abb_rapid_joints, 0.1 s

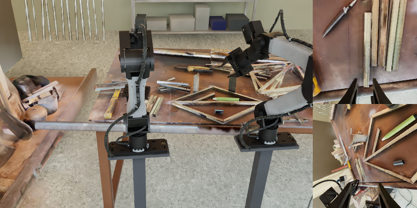R joints 15 43 42 -44 -14 69, 223 -130 194, 61 41 -68, -48 -49 -73, 46. L joints 1 68 34 -39 6 17, 227 218 48, 29 -9 -95, -30 -96 0, 27. Camera -933 259 710, 87 -8 -49, -10 -100 0
T_ROB_R: MoveAbsJ [15.2,42.9,42.1,-43.6,-13.5,69.1], vmax, fine, tool0;
T_ROB_R: g_MoveTo 46.1;
T_ROB_L: MoveAbsJ [0.6,68.1,33.5,-38.7,5.5,17.2], vmax, fine, tool0;
T_ROB_L: g_MoveTo 27.0;

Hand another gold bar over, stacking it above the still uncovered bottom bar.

T_ROB_R: MoveAbsJ [15.3,42.6,42.9,-41.1,-13.6,69.4], vmax, fine, tool0;
T_ROB_R: g_MoveTo 46.2;
T_ROB_L: MoveAbsJ [0.4,67.2,33.8,-38.5,6.0,17.3], vmax, fine, tool0;
T_ROB_L: g_MoveTo 27.1;
